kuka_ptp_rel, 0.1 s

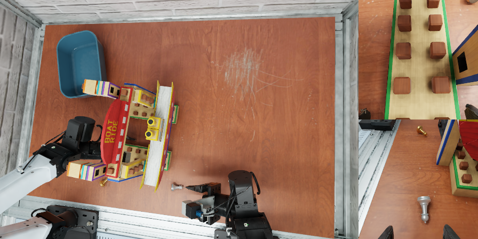R joints 13 70 15 -15 -61 -68, 136 -121 67, -4 89 -45, 100 3 -1, 51. L joints -18 101 43 -18 42 72, 248 102 25, -4 -69 -72, -100 8 -2, 93. Camera 318 -181 696, 9 17 -98, 7 -98 -17

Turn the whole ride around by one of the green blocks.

R: GRIP(52.2)
L: PTP_REL {A1 0.01, A2 -0.07, A3 0.05, A4 -0.10, A5 -0.15, A6 0.03}
L: GRIP(94.0)
